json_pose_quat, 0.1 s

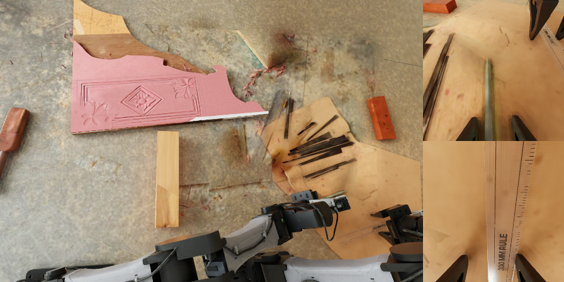R 91 -637 16, 3 1 -100, -97 -22 -3, 54. L 159 -454 15, 20 -84 -50, -97 -23 0, 39. Camera 152 -24 712, 28 -14 -95, -4 -99 14
{"right": {"position": [0.091, -0.637, 0.016], "rotation": [0.013, -0.782, 0.623, -0.008], "gripper": 0.054}, "left": {"position": [0.159, -0.454, 0.015], "rotation": [0.309, 0.679, -0.536, 0.395], "gripper": 0.039}}

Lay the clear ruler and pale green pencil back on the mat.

{"right": {"position": [0.082, -0.639, 0.031], "rotation": [0.005, -0.777, 0.630, 0.001], "gripper": 0.055}, "left": {"position": [0.160, -0.445, 0.029], "rotation": [0.305, 0.683, -0.538, 0.389], "gripper": 0.040}}
